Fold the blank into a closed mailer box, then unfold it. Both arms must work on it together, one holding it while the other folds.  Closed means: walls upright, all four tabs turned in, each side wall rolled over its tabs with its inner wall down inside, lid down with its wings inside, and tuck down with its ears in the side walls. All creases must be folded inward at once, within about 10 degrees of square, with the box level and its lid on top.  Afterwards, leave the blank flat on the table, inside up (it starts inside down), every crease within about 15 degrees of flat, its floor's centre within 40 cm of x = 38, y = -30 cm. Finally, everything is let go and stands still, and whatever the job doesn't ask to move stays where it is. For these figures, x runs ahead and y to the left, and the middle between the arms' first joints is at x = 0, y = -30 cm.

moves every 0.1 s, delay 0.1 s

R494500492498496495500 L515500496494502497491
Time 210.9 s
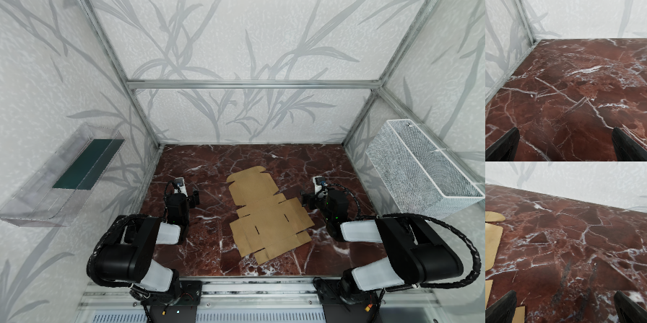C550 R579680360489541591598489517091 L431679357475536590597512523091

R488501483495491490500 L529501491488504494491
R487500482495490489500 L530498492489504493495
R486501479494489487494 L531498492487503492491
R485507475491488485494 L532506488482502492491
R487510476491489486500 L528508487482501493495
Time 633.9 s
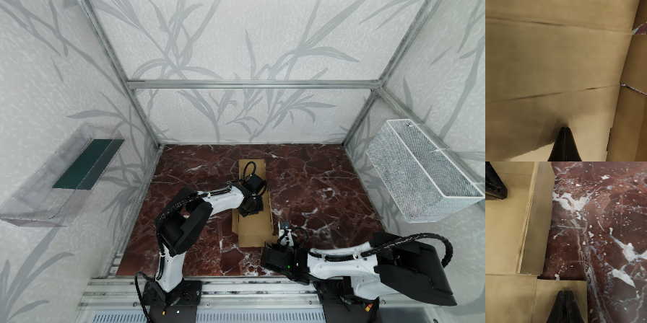C550 R539696308499572570600497504000 L516697339533593515594467502000

R497507500 L490523491494499504500
R497506500 L490523491494499505500
R496497498501500501500 L491523491494499505500
R495489497504500501500 L491523491494499505500
R495487498505500501500 L491523491494499504500
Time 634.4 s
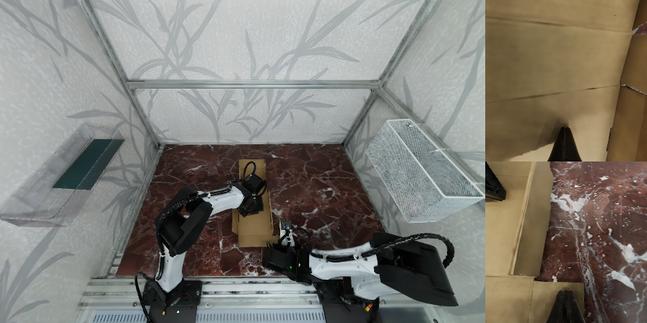C550 R540697309498571571600499504000 L516697339533593515594467502000

R490487498507501502500 L490523491494499505500
R486487501509502503500 L491523491494499505500
R484489501510502503500 L491523491494499505500
R490492503508502501500 L490523491494499505500
R492493503508503501500 L490523491494499505500
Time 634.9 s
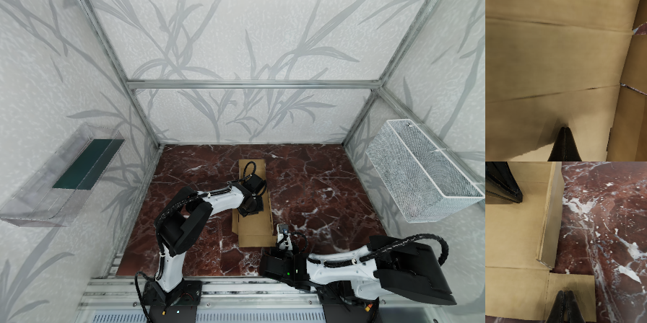C550 R537695306496567574600499506000 L516697339533593515594467502000

R491492503508503502500 L491523491494499504500
R488493502509502502500 L491523491494499505500
R488493502509502501500 L491523491494499505500
R490493502508502501500 L491523491494499505500
R492493503506502502500 L490523491494499505500
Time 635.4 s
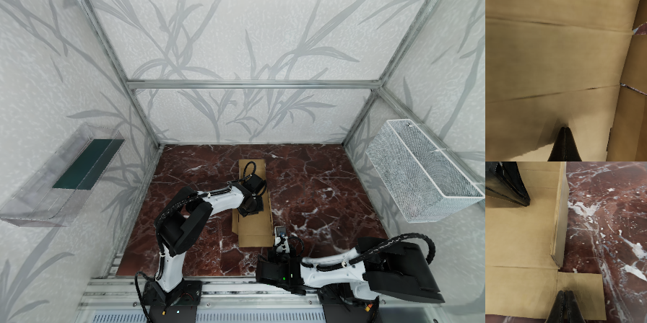C550 R534695306497562578600499505000 L516697339533593515594467502000

R496493504505502502500 L490523491494499505500
R497495504504502501500 L490523491494499505500
R497495503504501501500 L490523491494499505500
R497495503503501500500 L490523491494499505500
R497495503503501501500 L490523491494499505500
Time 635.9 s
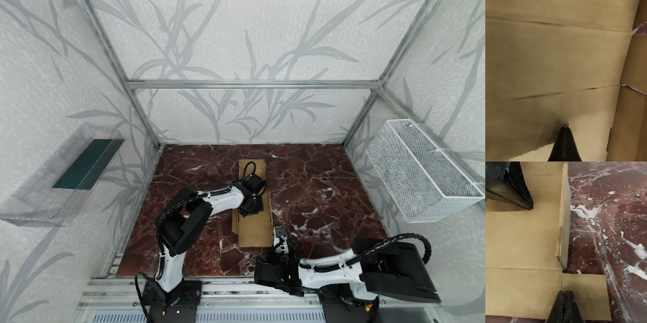C550 R533694306497560580600500505000 L516697339533593515594467502000

R497495503503501501500 L491523491494499505500
R497495503503501501500 L491523491494499505500
R497495503503501501500 L490523491494499505500
R497495503503501500500 L490523491494499505500
R497496503503501501500 L490523491494499505500
R498497502 L490523491494499505500
L490523491494499505500
L490523491494499505500
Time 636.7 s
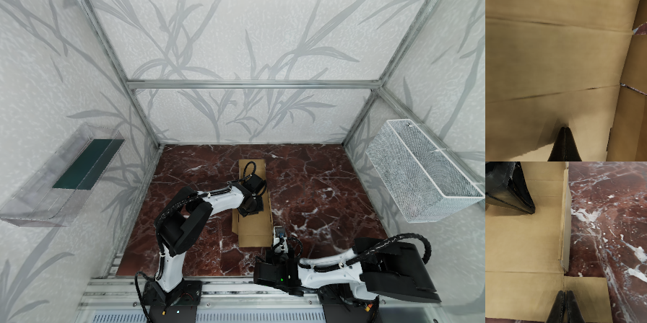C550 R533693306497559581600500504000 L516697339533593515594467502000

L491523491494499505500
R498502503501501500514 L491523491494499505500
R497505506501501500510 L491523491494499505500
R496507508500502500515 L490523491494499504500
R494506509500502501507 L490523491494499504500
R495504513 L490523491494499505500
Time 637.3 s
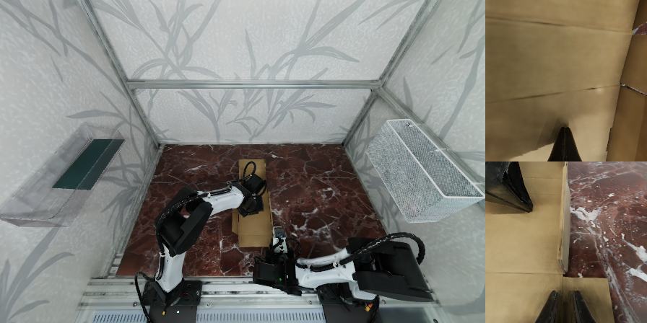C550 R533695307498558581600499503015 L516697339533593515594467502000

R496502515 L491523491494499505500
R496502517 L491523491494499505500
R497503516 L491523491494499505500
R498504510499498499492 L491523491494499505500
R498505504499498499492 L490523491494499505500
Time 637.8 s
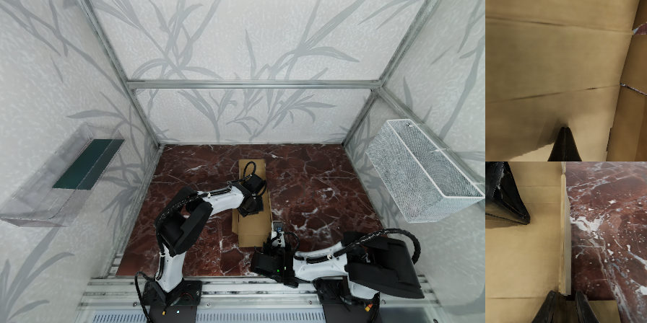C550 R532695313500557582600501500016 L516697339533593515594467502000

R499505500498498499495 L490523491494499505500
R500506500498498499500 L490523491494499505500
R501504500 L491523491494499505500
R501504499 L490523491494499505500
R501504499498499500490 L490523491494499505500
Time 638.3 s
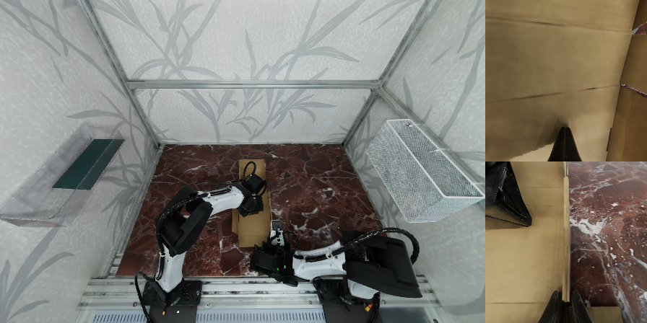C550 R531695314499556583600500501009 L516697339533593515594467502000

R501504499498499500490 L490523491494499505500
R497504499497499502500 L490523491494499505500
R497504500497499502500 L490523491494499505500
R496504499497499502500 L490523491494499505500
R496504499497499502498 L490524491494499505500
R496504499497499502498 L491523491494499505500
R497504499497499502498 L491523491494499505500
R496504499497499502498 L491523491494499505500
R496504499497499502514 L490523491494499505500
R496504499497499502508 L490523491494499505500
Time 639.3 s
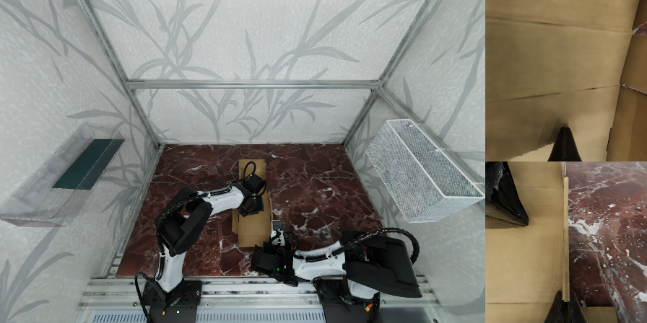C550 R532695314501556583600498501002 L516697339533593515594466502000

R497504499497499502505 L490523491494499505500
R498503500 L490523491494499505500
R499503500 L490523491494499505500
R500502500 L490523491494499505500
R500502500 L490523491494499505500
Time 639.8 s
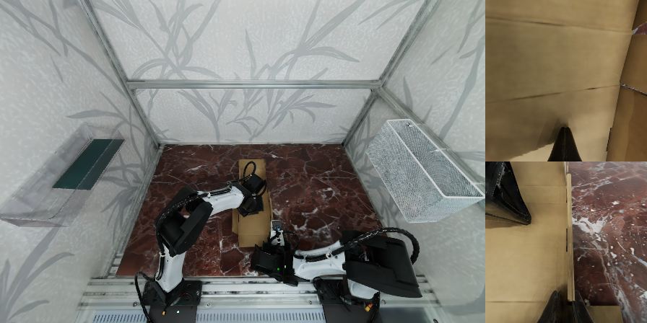C550 R531696314499557582600500501010 L516697339533593515594466502000

R500502500499499500509 L490523491494499505500
R500502500499499500509 L490523491494499505500
R501502500499499500506 L490523490494499505500
R502502500 L490523490494499505500
R502503500 L490523491494499505500
R503503499 L490523491494499505500
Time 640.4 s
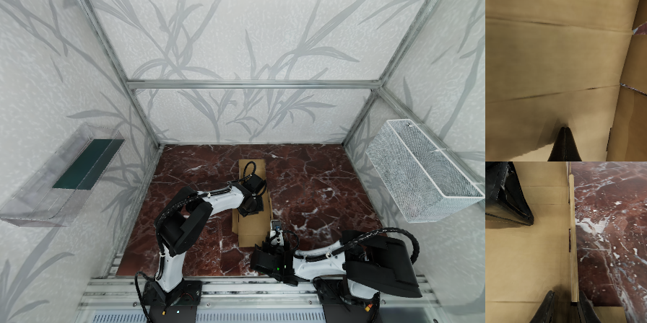C550 R530695314498557582600501502019 L516697339533593515594466502000

R503502494 L490523491494499505500
R504500488 L490523491494499505500
R505499484500500498500 L490523491494499505500
R504497482 L491523490494499505500
R504496488 L491523490494499505500
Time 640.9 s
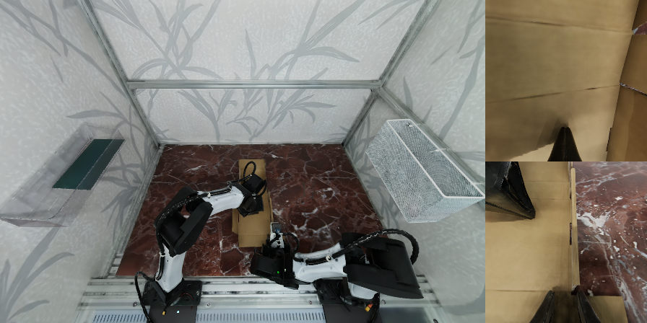C550 R530696311497558581600501503019 L516697339533593515594466502000

R502492494503497500500 L490523491494499505500
R500489498505492500500 L490523491494499505500
R497486499506488500500 L490523491494499505500
R493484499507485501500 L490523491494499505500
R488482500508483502500 L490523491494499505500
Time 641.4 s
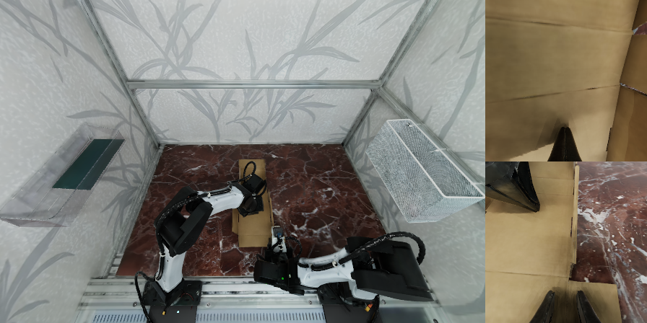C550 R531695308492557582599499510019 L516697339533593515594466502000

R487483499508482502500 L490524491494499505500
R488486499506487502500 L490523491494499505500
R489489499503491502500 L490523491494499505500
R491492499502495502500 L490523491494499505500
R495495498501496502500 L490523491494499505500
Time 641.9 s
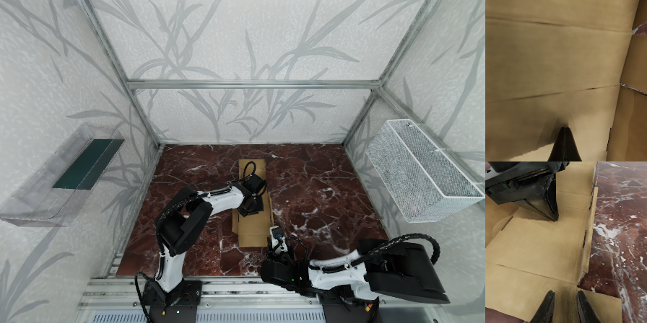C550 R529692308480551583597498525019 L516697339533593515594466502000

R497496498 L490523491494499505500
R498497498 L491523491494499505500
R498497498 L491523490494499505500
R498497498 L490523491494499505500
R499497498 L490523491494499505500
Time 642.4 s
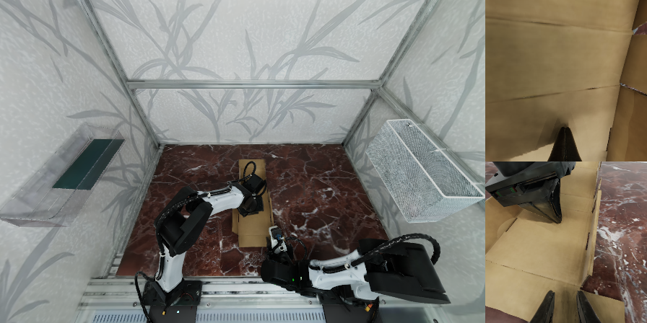C550 R528691308478550584597498526019 L516697339533593515594466502000

R499498498 L490523491494499505500
R498498498 L490523491494499505500
R498498498 L490523491494499505500
R499499498 L490523491494499505500
R499499498 L490523491494499505500
R499499498 L490523491494499505500
R499499498 L490523491494499505500
R499499498 L491523490494499505500
R498499498 L491523490494499505500
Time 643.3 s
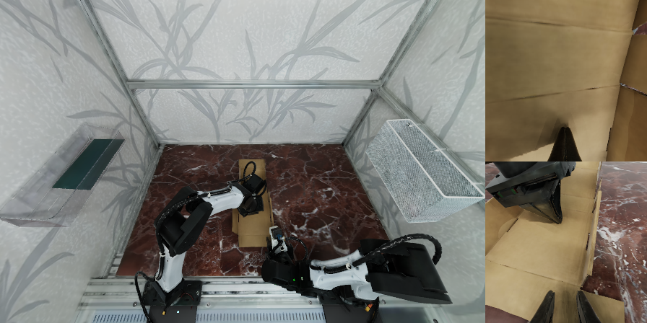C550 R528691308477550583596499527019 L516697339533593515594466502000

R498499499 L490523491494499505500
L490523491494499505500
L490523491494499505500
L490523491494499505500
R500499501 L489525489493499505500
R500499502 L489527487492499505500
R501499504 L488529485491499506500
R501499505 L488531484490500506500
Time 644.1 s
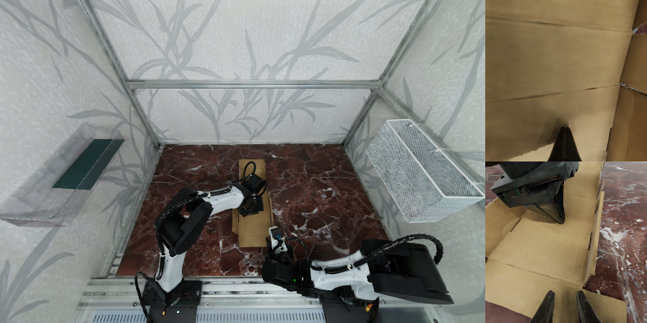C550 R527691308476550583596500528019 L516697339533593515594466502000

R501499505 L486533482489500507500
R501499506 L486535481489500507500
R502499505 L485536479488500508500
R502499504 L484538478487500509500
R502499503 L484538478488500509500
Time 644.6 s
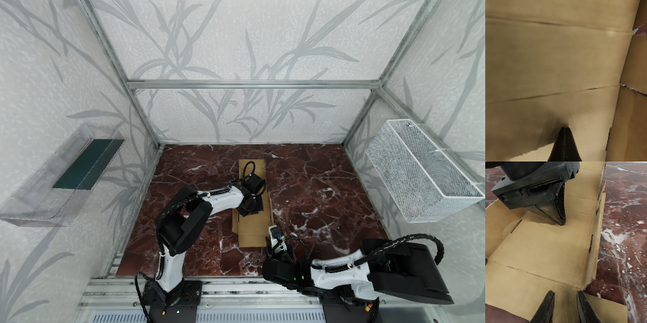C550 R527690308475550583596500529019 L516698339534593514594465503000

R501500503 L484538478488500509500
R502500503 L484538478488500509500
R502500503 L484538478488500509500
R502500503 L484538478488500509500
R502500503 L484538478488500509500
R502500503 L484538478488500509500
R502500503 L484538478488500509500
R502500503 L484538478488500509500
R502500502 L484538478488500509500
L483538478488500509500
L484538478488500509500
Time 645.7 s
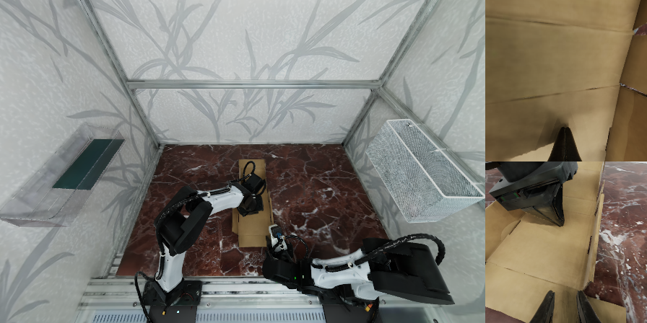C550 R527690309476550583596500528019 L516698339534593514594465503000

L484538478488500509500
R501500502 L483538478488500509500
R502500503 L484538478488500509500
R502500504 L484538478488500509500
R502500503 L484538478488500509500
R501500503 L483538478488500509500
R501500503 L484538478489500509500
R500499503 L484538478489500509500
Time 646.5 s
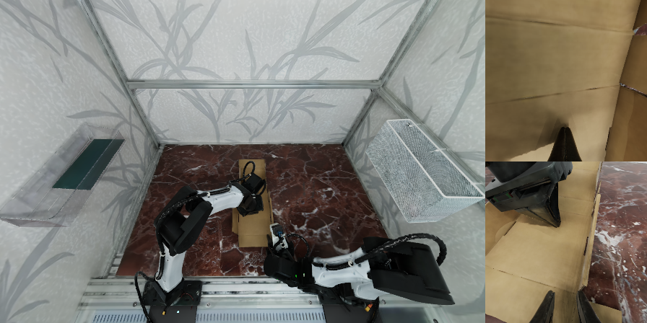C550 R529690311476551583596500528019 L516698339534593514594465503000

L484538478489500509500
R498499500 L483538478488500509500
L484538478489500509500
L484538478489500509500
L484538478489500509500
L483538478489500509500
L484538478489500509500
R500499501 L484538478489500509500
R500498503501501500500 L483538478489500509500
R500497503 L484538478489500509500
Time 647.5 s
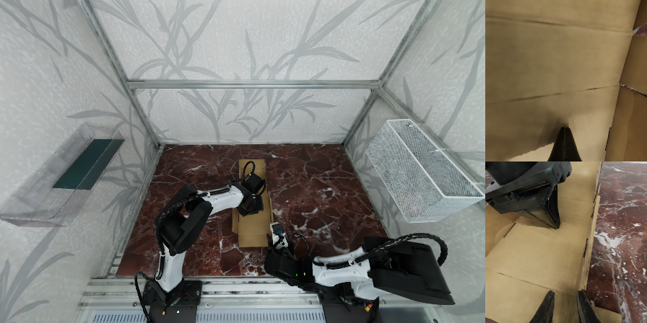C550 R529690311476550583596500528019 L516698339534593514594465503000

R500496505502502501500 L484538478489500509500
R500495506502503501500 L483538478489500509500
R500494506503503501500 L484538478489500509500
R500494505503503501500 L483538478489500509500
R500494505502503501500 L484538478489500509500
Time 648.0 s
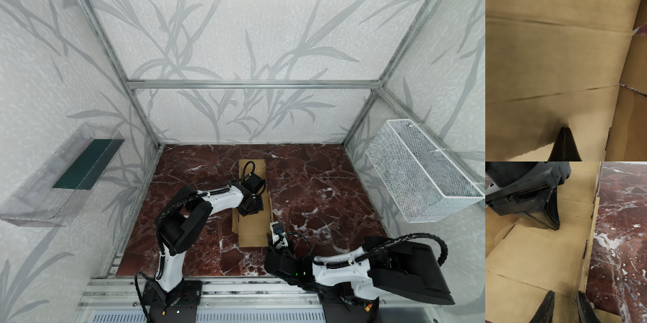C550 R529690312476550583596500528019 L516698339534593514594465503000

R500494505502503501500 L483538478489500509500
R500494505502503501500 L483538478489500509500
R500494505502503501500 L484538478489500509500
R500494505503503501500 L484538478489500509500
R500494505502503501500 L483538478489500509500
R500495505502503501500 L483538478489500509500
R500494505503503501500 L483538478489500509500
R500494505503503501500 L483538478489500509500
R500494505503503501500 L484538478489500509500
R500494505503503501500 L483538478489500509500
R500495505503503501500 L483538478488500509500
R500495505503503501500 L483538478488500509500
R500495505502503501500 L483538478489500510500
R500495505502502501500 L483538478489500510500
R500495504503502501500 L483538478489500510500
R500495504503502501500 L483538477488500509500
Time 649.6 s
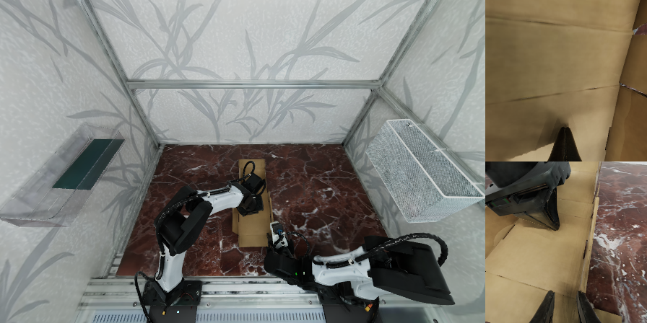C550 R529690312476550583596500527019 L516697340535593514593465503000

R500495504502502502500 L484538477488500509500
R500495504502502502500 L483538477488500510500
R500495504502502502500 L483538478489500510500
R500495504502502501500 L483538478488500510500
R500495504502502502500 L483538477488500510500
R500495504502502502500 L483538477488500510500
R500495503502502502500 L483538477488500510500
R500495503502502501500 L483538477488500510500
R498495503502502502500 L483538477488500510500
R496494503502501503500 L483538477488500510500
R494494503502501503500 L483538477488500510500
R492493503502501504500 L483538477488500510500
R493493503502501504500 L483538477488500510500
R493494503502501504500 L483538477488500510500
R496497502 L483538477488500510500
R498501499 L483538477488500510500
R499503498 L483538477488500510500
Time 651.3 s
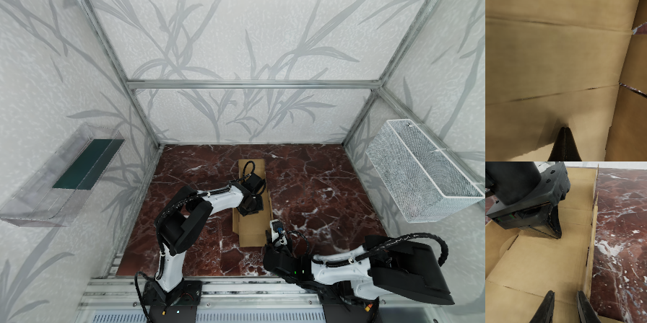C550 R527687314476547585597503525019 L516698340535593514593464503000

R499504497 L483538477488500510500
R499504497 L482538477488500510500
R499504497 L483538477488500510500
R499504497 L483538477488500510500
R499504497 L483538477488500510500
R499504497 L482538477488500510500
R499504497 L482538477488500510500
R499504497 L482538477488500510500
R499504497 L482538477488500510500
R500504498 L483538477488500510500
R500504498 L482538477488500510500
R500503498 L482538477488500510500
R500503498 L482538477488500510500
R500503498 L482538477488500510500
R500503498 L482538477488500510500
R499503498 L482538477488500510500
R500503498 L482538477488500510500
R500503498 L482538477488500510500
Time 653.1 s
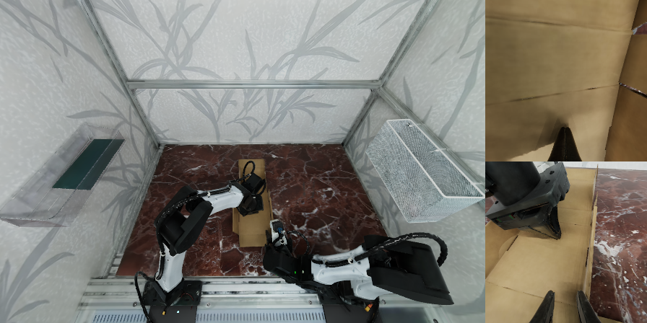C550 R527687314477547585597503525019 L516698340535593514593464503000

R499502498 L482538477488500510500
R499502498 L482538477488500510500
R499503494498499498500 L482538477488500510500
R499503490498498497500 L482538477488500510500
R498503487497498496500 L482538477488500510500
R499502486497498496500 L482538477488500510500
R502506490498499497500 L482538477488500510500
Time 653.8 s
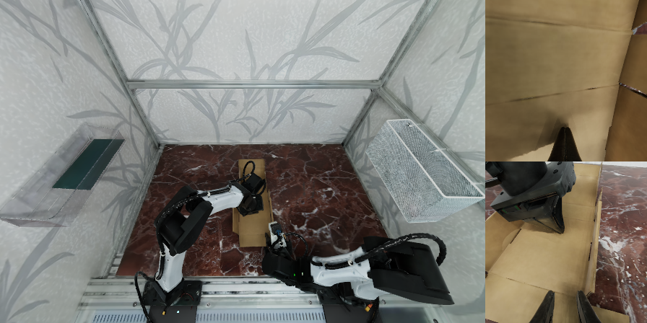C550 R526688311476549584596501527019 L516698340535593514593464503000

R504509493 L482538477488500510500
R505508497 L482538477488500510500
R506511497 L482538477488500510500
R506511497 L482538477488500510500
R506511497 L482538477488500510500
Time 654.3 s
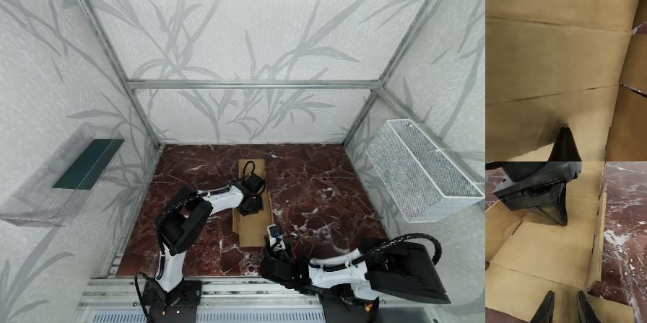C550 R526690309476551583596500528019 L516698340535593514593464503000

R505508497 L482538477488500510500
R505506499 L482538477488500510500
R505505501 L482538477488500510500
R506506503 L482538477488500510500
R507506504 L482538477488500510500
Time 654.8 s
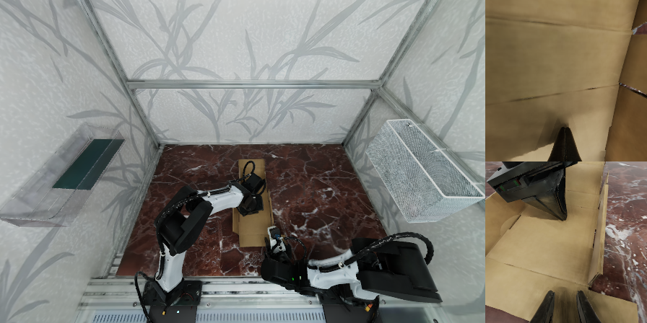C550 R527693309476551583596500528019 L516698340535593514593464503000

R506504503 L482538477488500510500
R505503502 L482538477488500510500
R504503501 L482538477488500510500
R505503500 L482538477488500510500
R505504500 L482538477488500510500
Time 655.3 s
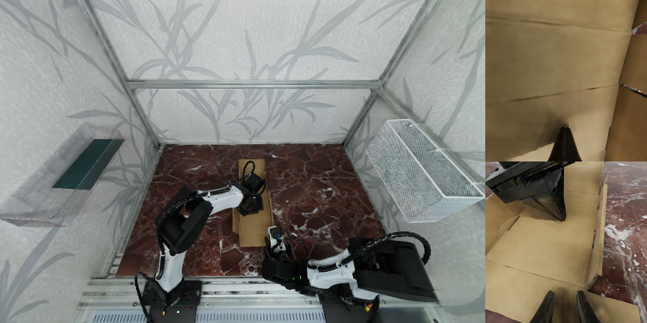C550 R527694309475550583596501528019 L516698340535593514593464503000

R506504500 L482538477488500510500
R506504500 L482538477488500510500
R506504500 L482538477488500510500
R506504500 L482538477488500510500
R506504500 L482538477488500510500
R505503500 L482538477488500510500
R502502500 L482538477488500510500
L482538477488500510500
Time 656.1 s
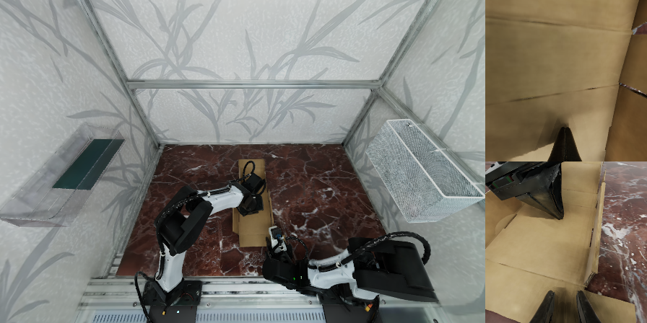C550 R528694309476550583596500528019 L516698340535593514593464503000

L482538477488500510500
L482538477488500510500
L482538477488500510500
R501500502 L482538477488500510500
R502500504 L482538477488500510500
R502500505 L482538477488500510500
R501500504 L482538477488500510500
R499500504 L482538477488500510500
R499500504 L482538477488500510500
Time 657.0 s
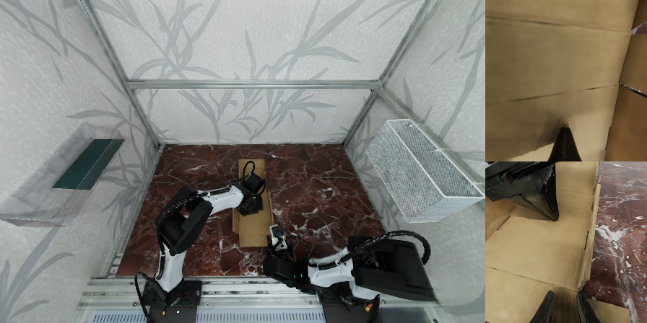C550 R529694311478550584596499527019 L516698340535593514593464503000

R498500504 L482538477488500510500
R498499503500500501500 L482538477488500510500
R498497503501501502500 L482538477488500510500
R499496504502502502500 L482538477488500510500
R499495505502502503500 L482538477488500510500
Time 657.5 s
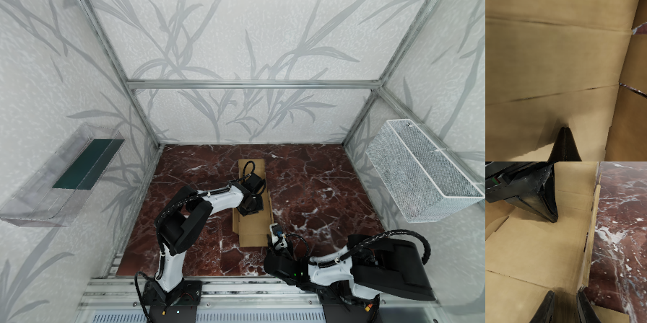C550 R529695312477550583596499527019 L516698340535593514593464503000

R500494507503503503500 L482538477488500510500
R500494506503503502500 L482538477488500510500
R500494506503503502500 L482538477488500510500
R500494505503503502500 L482538477488500510500
R500494505503503502500 L482538477488500510500
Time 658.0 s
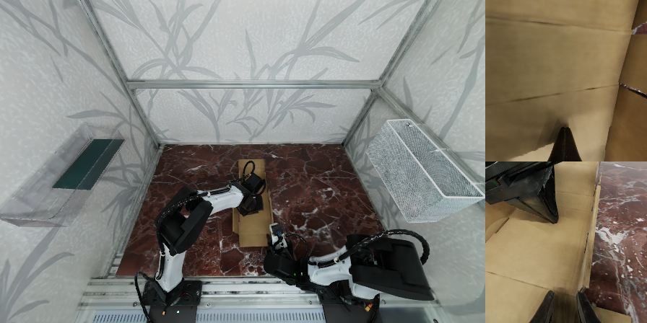C550 R529695312477550584596499527019 L516698340535593514593464503000

R501494505503503502500 L482538477488500510500
R501494506503503502500 L482538477488500510500
R501494506503503502500 L482538477488500510500
R501494505503503502500 L482538477488500510500
R501494505503503502500 L482538477488500510500
R501494505503503502500 L482538477488500510500
R501494505503503502500 L482538477488500510500
R501494505503503502500 L482538477488500510500
R501494505503503502500 L482538477488500510500
R501494505503503501500 L482538477488500510500
R501495505502503501500 L482538477488500510500
R501495505502502501500 L482538476488501510500
R500495504502502501500 L482538476488501510500
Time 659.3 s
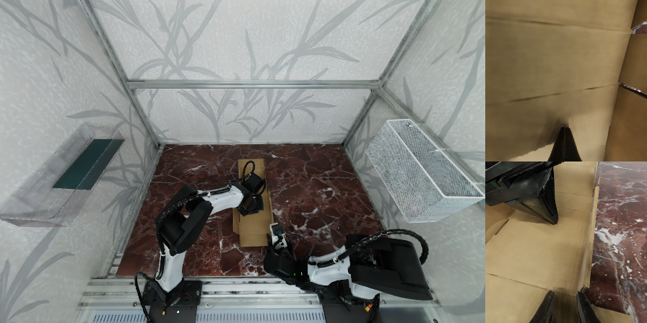C550 R529694313477549584596499526019 L517697340535593514593464503000

R500495503 L482538476488500510500
R499495502 L482538476488501510500
R499496502 L481538476488500510500
R499496502 L481538476488500511500
R499496502 L481538476488501511500
R499496502 L481538476488501511500
R499496502 L482538476488501510500
R499496502 L482538476488501510500
R497496503 L482538475488501510500
R495497502 L481538475488501510500
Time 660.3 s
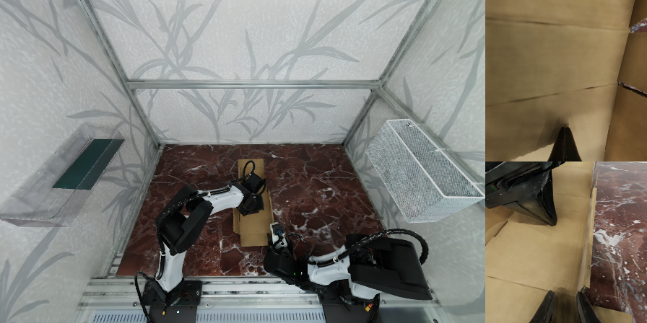C550 R530694313478548585597499525019 L517697340536592515593463503000

R493499502 L481538475488501511500
R492499502 L481538475488501511500
R491500502 L480538474487501511500
R491500502 L480538474487501511500
R490501501 L480538474487501511500
